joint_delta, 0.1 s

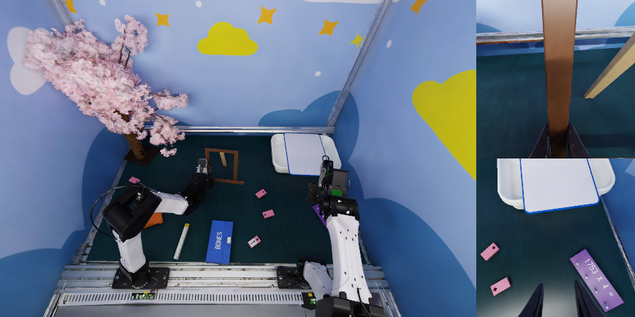R joints -11 54 55 -50 1 0, 263 -362 211, 64 -14 -76, -21 -98 0, 30. L joints -36 109 46 41 -28 -11, 433 89 98, 94 -11 -31, -12 -99 0, 18. Camera -135 -51 894, 63 -1 -78, 0 -100 1

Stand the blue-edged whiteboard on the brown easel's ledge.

R502498497504497501501 L500504504495497501482
